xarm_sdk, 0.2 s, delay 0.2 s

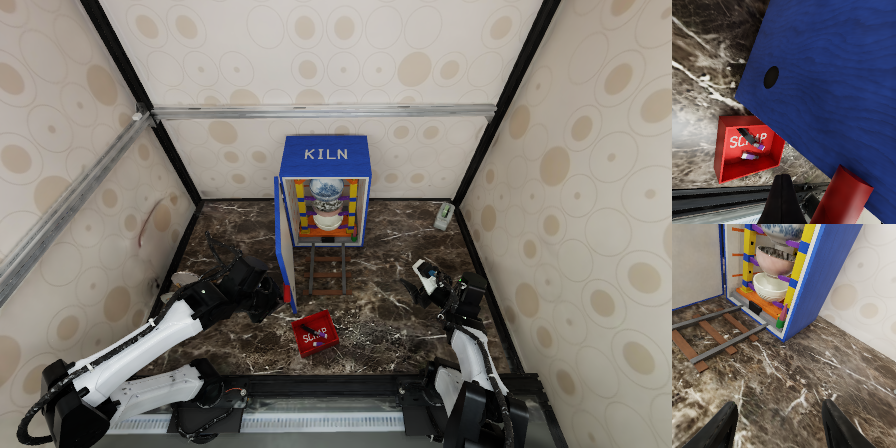R 279 -262 163, 78 56 -28, 62 -75 24, 60. L 195 111 176, 36 -47 -80, 48 -65 59, 0. Camera -145 -36 907, 64 0 -77, -1 -100 0
right.set_servo_cartesian([279.4, -262.3, 163.2, 139.2, -68.6, 78.3])
right.set_gripper_position(534)
left.set_servo_cartesian([195.2, 110.8, 176.0, 143.6, -0.4, 36.9])
left.set_gripper_position(0)

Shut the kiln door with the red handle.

right.set_servo_cartesian([279.5, -262.3, 163.3, 139.1, -68.6, 78.4])
right.set_gripper_position(540)
left.set_servo_cartesian([248.2, 57.6, 191.9, 136.4, -8.1, 39.5])
